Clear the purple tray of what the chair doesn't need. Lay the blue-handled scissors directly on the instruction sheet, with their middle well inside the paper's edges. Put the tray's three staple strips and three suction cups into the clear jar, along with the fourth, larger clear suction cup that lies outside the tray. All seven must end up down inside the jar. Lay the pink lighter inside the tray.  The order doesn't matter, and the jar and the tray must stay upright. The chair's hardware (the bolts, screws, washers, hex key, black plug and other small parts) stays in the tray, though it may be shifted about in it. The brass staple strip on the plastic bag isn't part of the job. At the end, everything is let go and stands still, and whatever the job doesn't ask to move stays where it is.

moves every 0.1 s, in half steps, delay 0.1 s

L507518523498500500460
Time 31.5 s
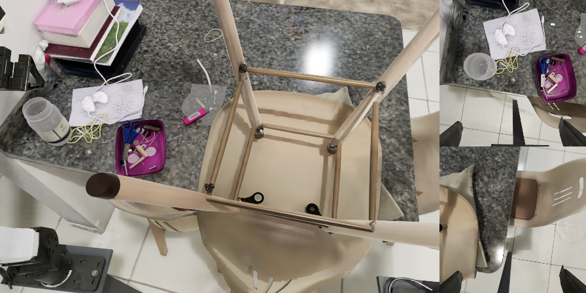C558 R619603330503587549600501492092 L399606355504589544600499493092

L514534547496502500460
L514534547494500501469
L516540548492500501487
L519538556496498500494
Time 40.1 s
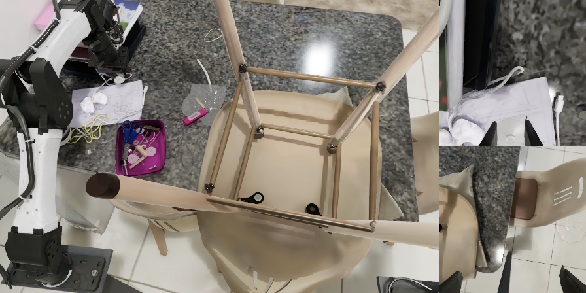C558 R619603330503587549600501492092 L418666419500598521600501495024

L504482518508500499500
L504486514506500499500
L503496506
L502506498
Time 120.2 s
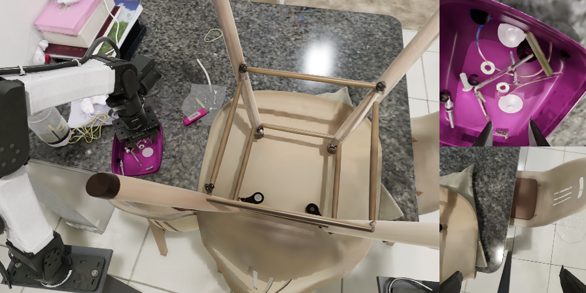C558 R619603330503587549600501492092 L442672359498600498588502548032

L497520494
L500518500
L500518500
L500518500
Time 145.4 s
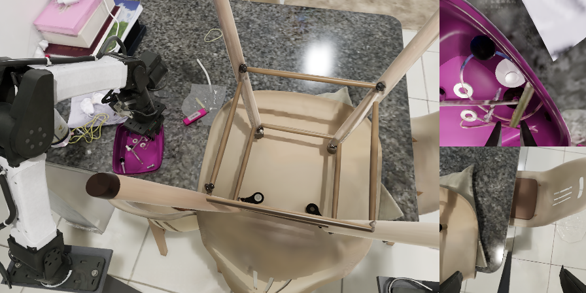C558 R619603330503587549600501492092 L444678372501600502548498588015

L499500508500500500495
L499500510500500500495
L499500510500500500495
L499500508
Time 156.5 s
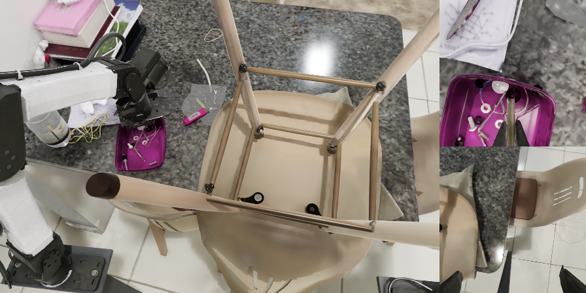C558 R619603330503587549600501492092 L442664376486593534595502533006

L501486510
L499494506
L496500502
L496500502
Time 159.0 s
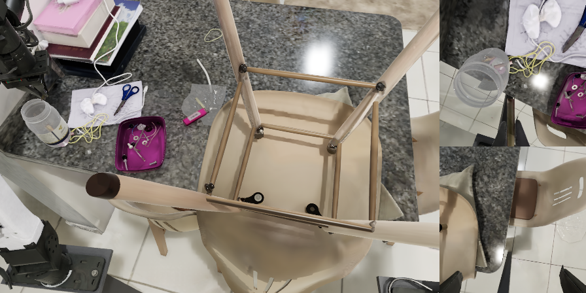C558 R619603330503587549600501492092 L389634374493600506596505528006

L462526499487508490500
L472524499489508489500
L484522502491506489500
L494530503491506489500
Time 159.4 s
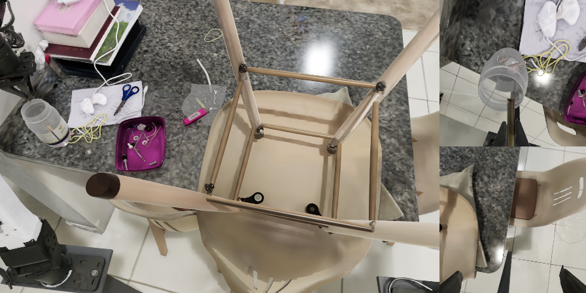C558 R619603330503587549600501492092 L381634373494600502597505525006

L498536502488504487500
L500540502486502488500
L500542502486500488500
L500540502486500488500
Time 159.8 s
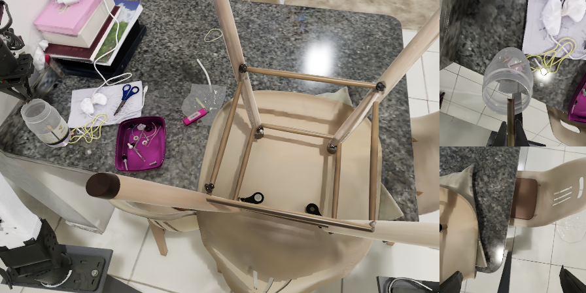C558 R619603330503587549600501492092 L380637373495600499597505524006

L500538500486500488500
L502534502489500489500
L504528502493500489500
L506522501495500491500
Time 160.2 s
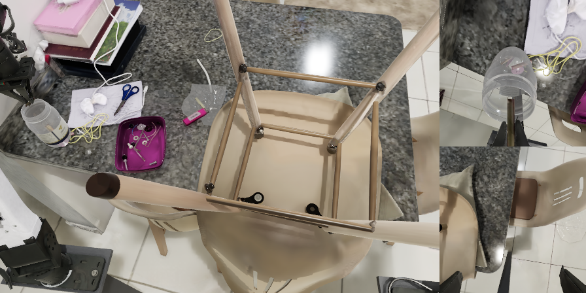C558 R619603330503587549600501492092 L379639373496600496597505523006

L506522499495500491500
L506522499493500491500
L508522499493500491500
L506520499495500491500
L504514500497500494500
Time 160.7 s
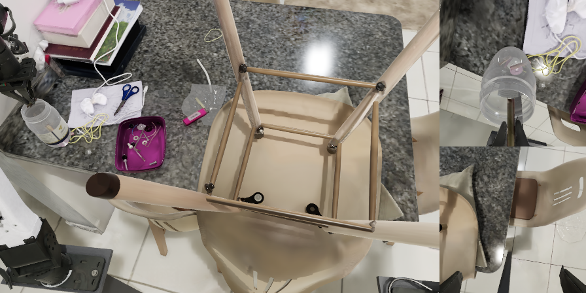C558 R619603330503587549600501492092 L379641373498600494597503523006

L504506498
L503506496
L503506496
L502506498
L502506496
L502506496
L502506496
L502506496
L502506496
L503498494
L503492492
L503496488
L504498483
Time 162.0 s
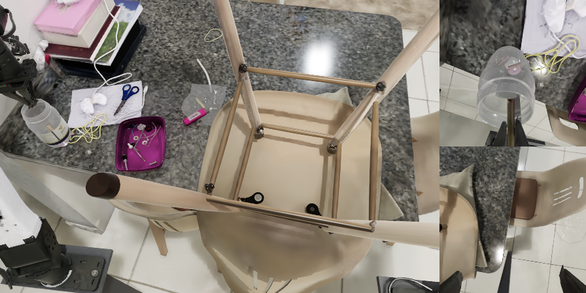C558 R619603330503587549600501492092 L380641373500600493597501523006

L503502488
L500496496
L497490504508500503500
L495486509511500505500
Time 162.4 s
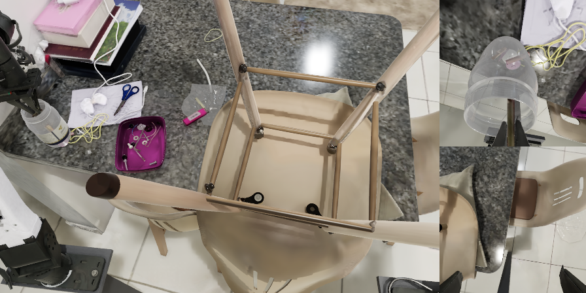C558 R619603330503587549600501492092 L381646370502599487597500523006

L495488511511500505500
L495488511511500505500
L495484509508500503500
L495482509508500503500
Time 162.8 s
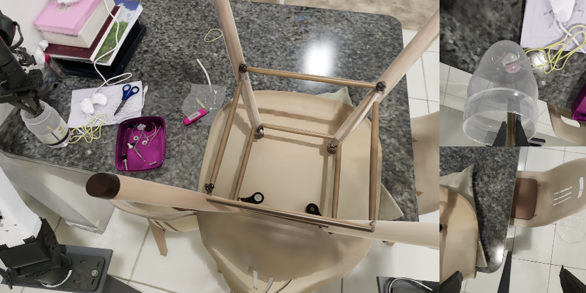C558 R619603330503587549600501492092 L381647370502599488597500523006

L495480509508500503500
L495480507509500505500
L495482509509500505500
L495480507509500505500
L495482507509500505500
L495482507509500505500
L495482505506500503500
L496486502
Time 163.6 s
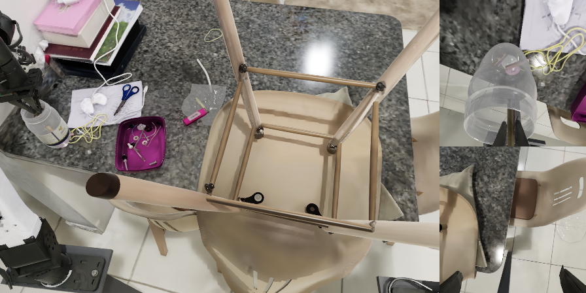C558 R619603330503587549600501492092 L381646371502599490597500523006

L497490504
L497494504
L498494504
L498496502
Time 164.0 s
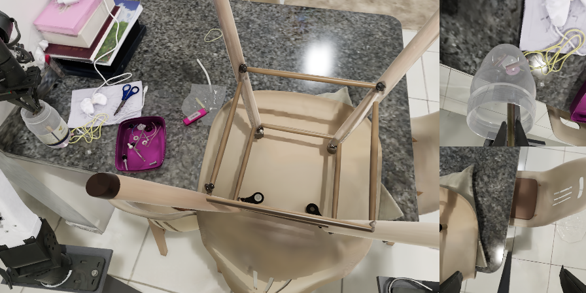C558 R619603330503587549600501492092 L380645371502600492597500523006

hold
hold
hold
hold
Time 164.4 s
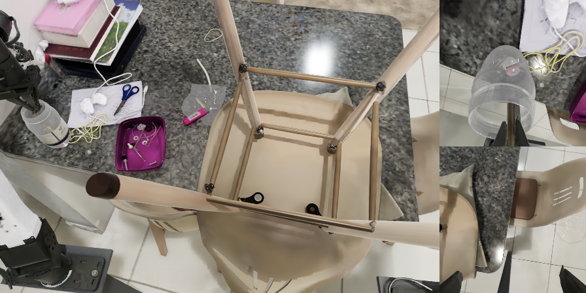C558 R619603330503587549600501492092 L380645372502600492597500523006

hold
L500500498500498500514
L500500498500500500509
hold
hold
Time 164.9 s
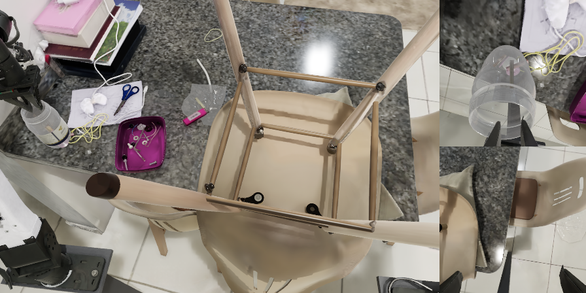C558 R619603330503587549600501492092 L380645372502600492597500523016

hold
hold
hold
L500484500
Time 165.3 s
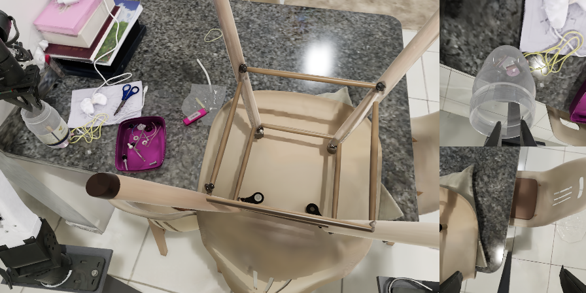C558 R619603330503587549600501492092 L380644372502600493597500523016

L500468502500500500500
L528470513506500501500
L557488519508502501500
L554500512
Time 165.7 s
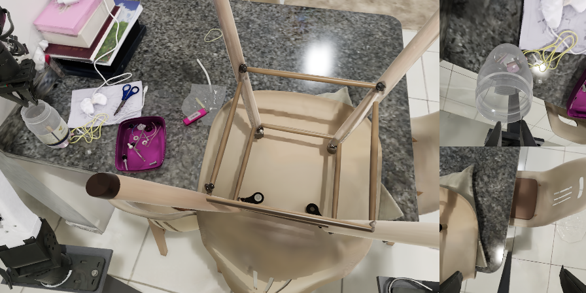C558 R619603330503587549600501492092 L381640372501600494597500523016

L572504512504500502508
L580510509502498500508
L592514507502498500500
L593520507502498500500
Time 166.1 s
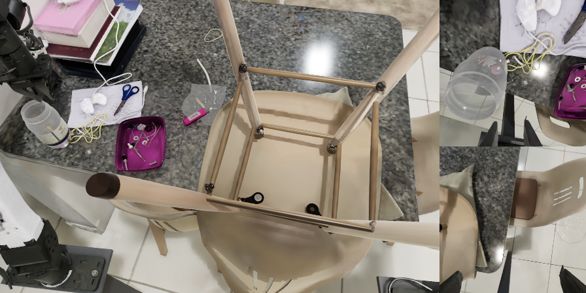C558 R619603330503587549600501492092 L392638374500600498598500520023

L593524505502498500500
L591528503502496500500
L589536503502496502500
L587542502502496502500
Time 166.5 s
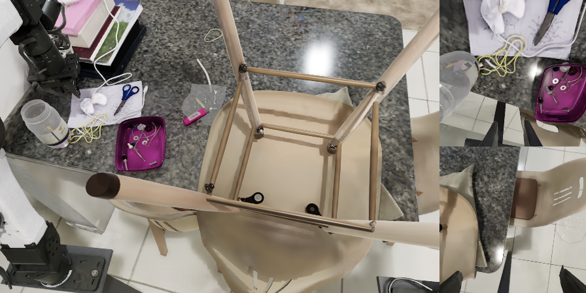C558 R619603330503587549600501492092 L408641377500600504599500517023

L583544500502496502500
L580550498502496504500
L576556499502496504500
L572560495500496504500
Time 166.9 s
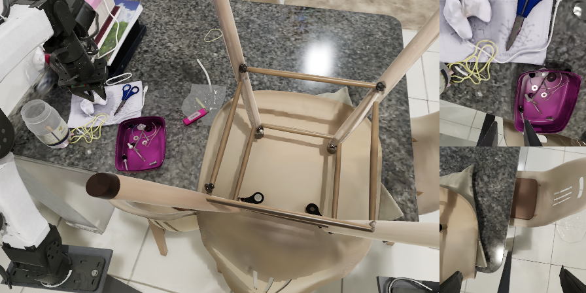C558 R619603330503587549600501492092 L420646379500600508599499515023

L566568496500496504500
L558574495500496504500
L549576492497498506500
L537572490493498507500
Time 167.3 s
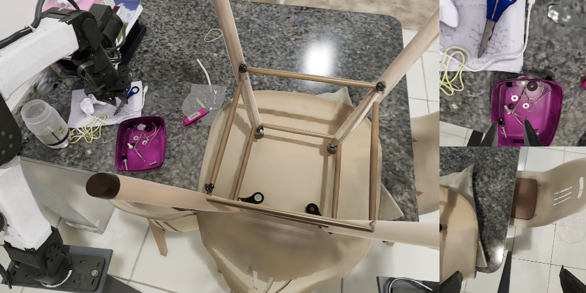C558 R619603330503587549600501492092 L431652380500599514599498514023

L523572489493496507500
L513576488489496507500
L506576485487496508500
L507570487489498505500
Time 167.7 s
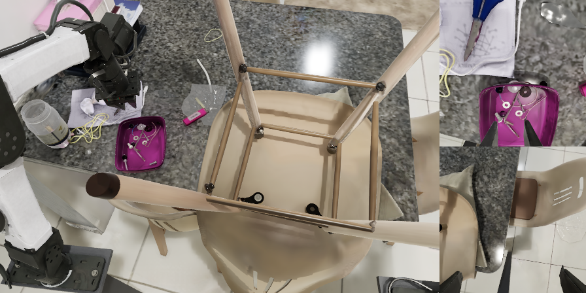C558 R619603330503587549600501492092 L434656381500599516599498514023

L508566485489498505500
L508562485489500505500
L508562485489500505500
L508564483489500505500
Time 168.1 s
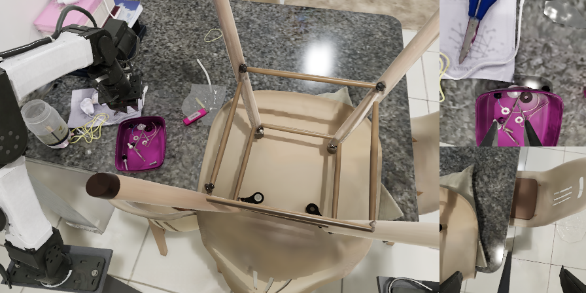C558 R619603330503587549600501492092 L434660382500599516599498515023

L508560483489500505500
L506554481487500506500
L506548483489500505500
L506546483489500505500
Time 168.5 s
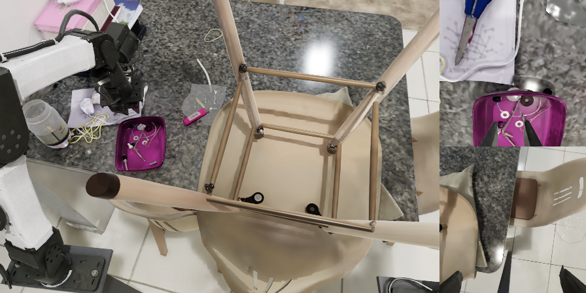C558 R619603330503587549600501492092 L434662381500599516599498515023

L506546483489500505500
L506544483489500505500
L504538485491498505500
L503520492494498503500
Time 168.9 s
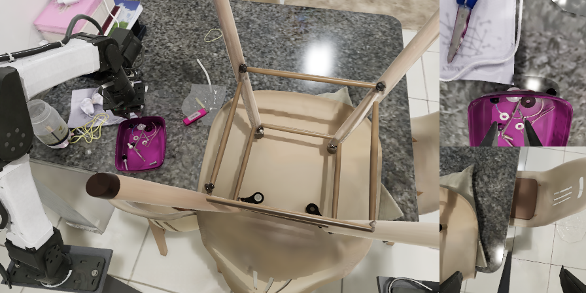C558 R619603330503587549600501492092 L435666380498599512599500514023

L502506498
hold
hold
L502518500
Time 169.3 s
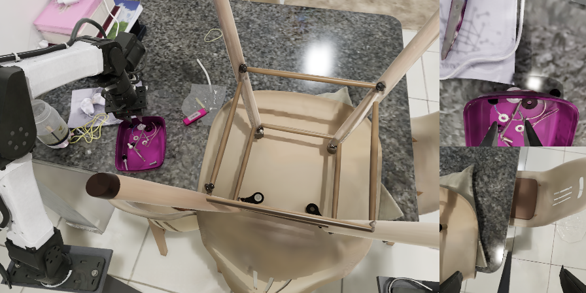C558 R619603330503587549600501492092 L435668379498599511599501515023

L502532500
L502536496
L501534494
L502526498
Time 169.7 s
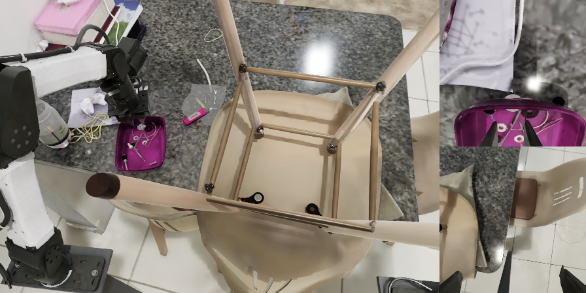C558 R619603330503587549600501492092 L435672379498599511599501515023

L500522500
L500518498
L500516500
L500516500
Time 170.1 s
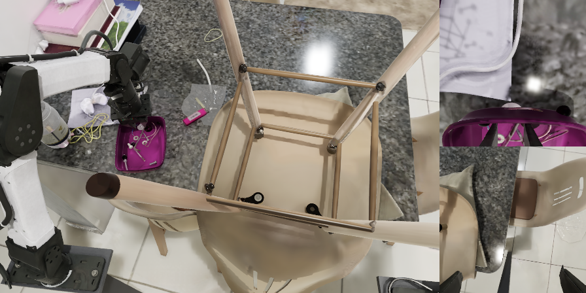C558 R619603330503587549600501492092 L435676380498599511599501515023

L498518502
L498518500
L498512500
L498508498
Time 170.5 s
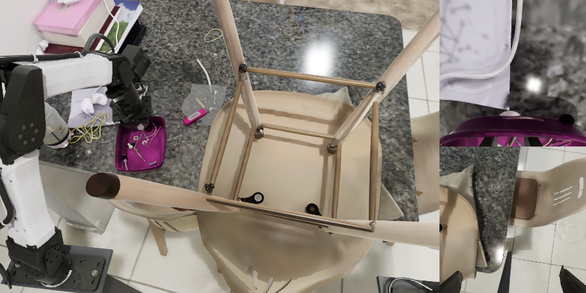C558 R619603330503587549600501492092 L436678380498599511599501515023

L498508498
L498508498
L498508498
L498508498
L498508498
L498508498
L498508498
L498508498500500502488
L498508496500500502488
L497508494498500502493
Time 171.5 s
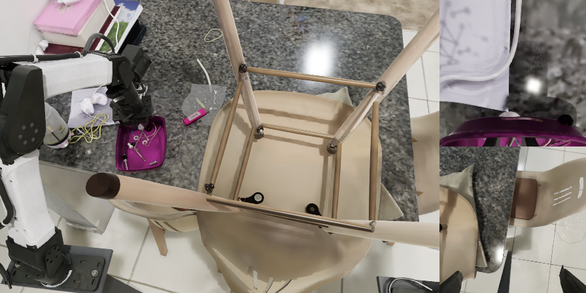C558 R619603330503587549600501492092 L436678381498599512599500515015

L497508494
L497508494
L497508494
L497488494502500500507
L498468496508500497500
L498444496508500497500
L500422496506500497500
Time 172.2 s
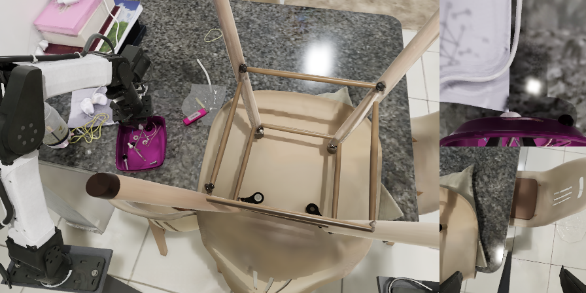C558 R619603330503587549600501492092 L436678381498599513599500515015

L500406502504500500500
L509392521506500497500
L512402535513500494500
L512426533515500494500
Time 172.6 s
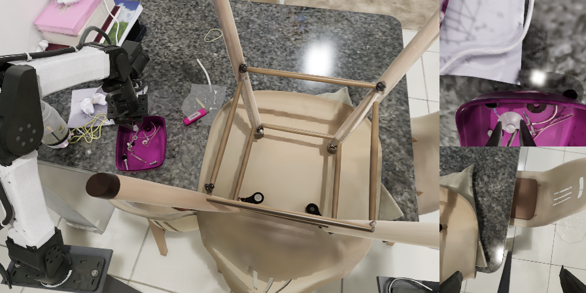C558 R619603330503587549600501492092 L435670378495600506599504515015

L508448519513500494500
L506450517513500494500
L506452517511500495500
L506452517511500495500
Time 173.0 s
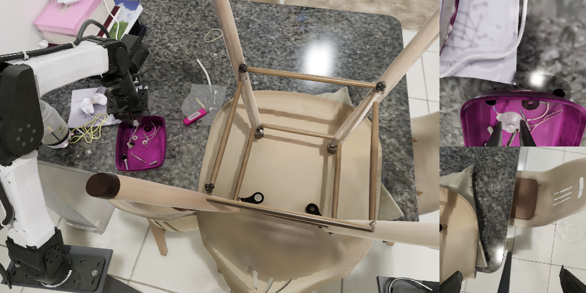C558 R619603330503587549600501492092 L435670378495600506599504515015

L506454517511500495500
L505464511510500497500
L503476506506500497500
L500492502
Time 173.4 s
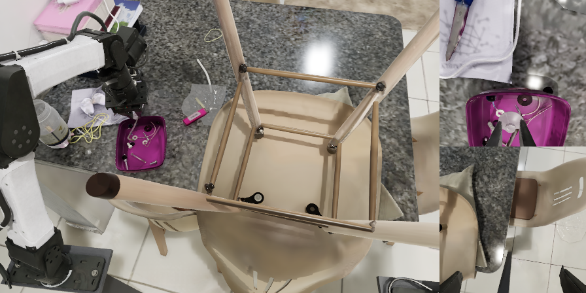C558 R619603330503587549600501492092 L436665380497599511599502515015

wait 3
L505504495498512500500
L513506492496522500500
L520508485492536501500
L528510483490546501500
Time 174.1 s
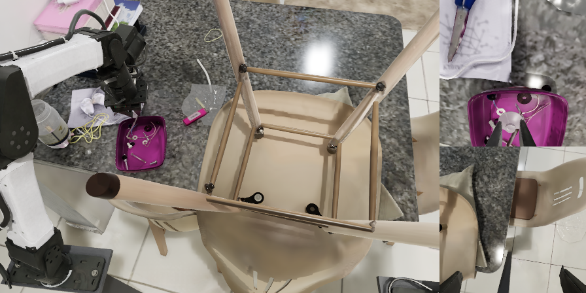C558 R619603330503587549600501492092 L436664380497599511599502511015

L534514484490552501500
L534518482488556501500
L534526480486556502500
L534530480484556502500
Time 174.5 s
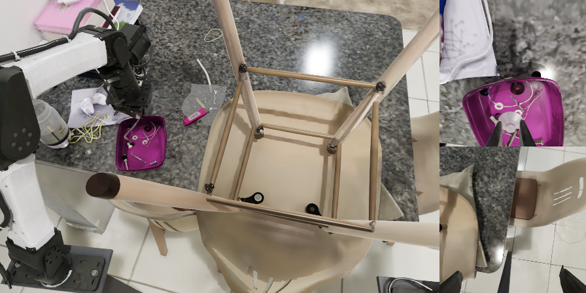C558 R619603330503587549600501492092 L439662378498600509599503488015

L534536480482556502500
L532540480482556502500
L530546480484550500500
L526552481486542500500
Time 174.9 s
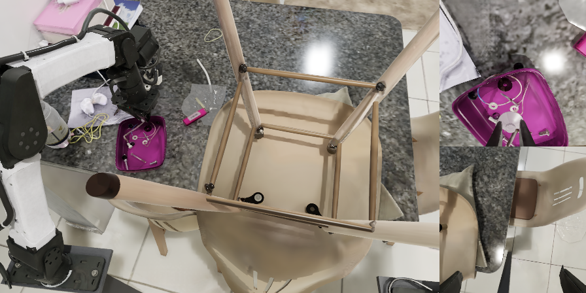C558 R619603330503587549600501492092 L443664375498600504593503464015

L520560483488528499500
L514566486488518499500
L508570481486510502500
L503572473484508504500
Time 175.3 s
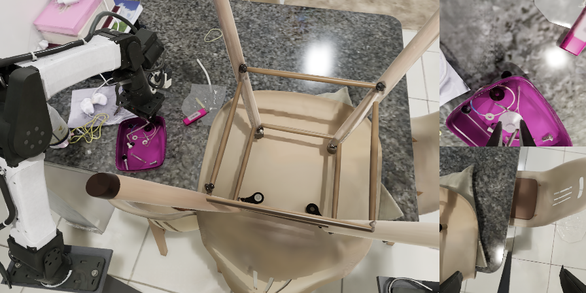C558 R619603330503587549600501492092 L446666376499600505588503453015

L503568473484506504500
L503564475486506502500
L503564477486506502500
L503564477486506504500
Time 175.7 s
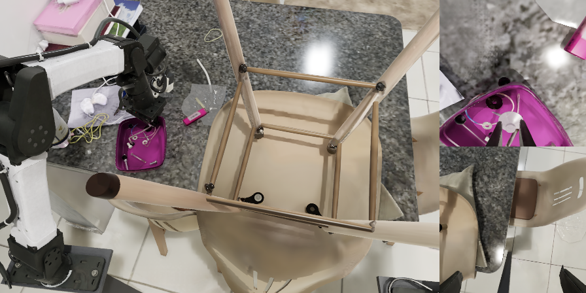C558 R619603330503587549600501492092 L446670376499600505588503452015

L503560475484504504500
L501556474484504504514
L501550474486504502509
L501546476486504502500
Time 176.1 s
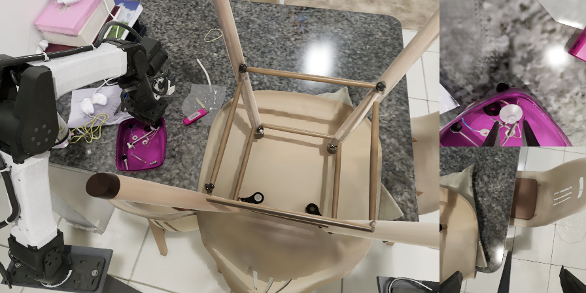C558 R619603330503587549600501492092 L446672376499600504588503452022

L501546474486504502500
L501544474486504502500
L501538478488504501500
L502522486494504501500
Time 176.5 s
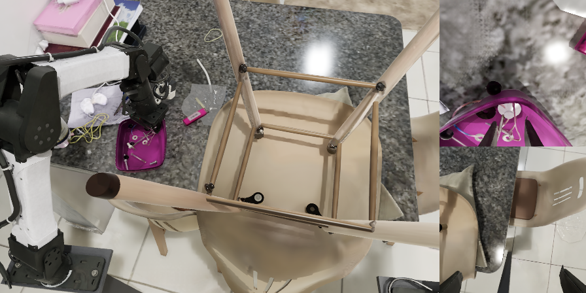C558 R619603330503587549600501492092 L446677374498600499587501451024

L502508496498490500500
L502508496498478500500
L502506498498464500500
L502506498498454500500
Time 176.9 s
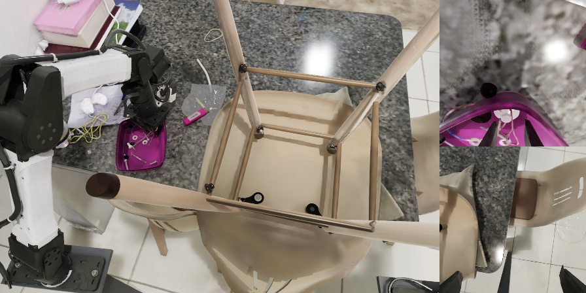C558 R619603330503587549600501492092 L446677374498600499589501454024

L500506498498446500500
L500506498498444500500
L500506500498442500500
L500506500498440500500
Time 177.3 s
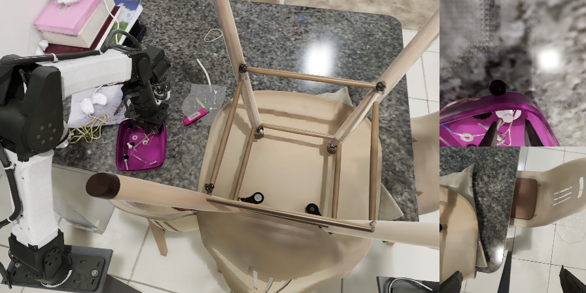C558 R619603330503587549600501492092 L446677374498600499597501474024

L500506500498444500500
L500506500498446500500
L498506500498462500500
L498506500498474500500
